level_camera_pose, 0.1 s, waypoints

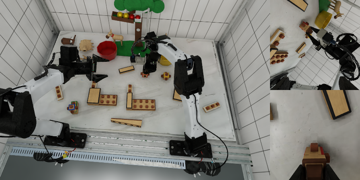R 70 791 561, -25 97 2, 8 0 100, 31. L -137 658 480, 85 42 32, 15 -77 61, 75. Camera 847, 1 88 48, 100 -1 0
R517698390475597502508500600031 L466664370585542532515423561075

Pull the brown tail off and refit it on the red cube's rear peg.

R517698389474597501508502600000 L465666370584543533515423562074
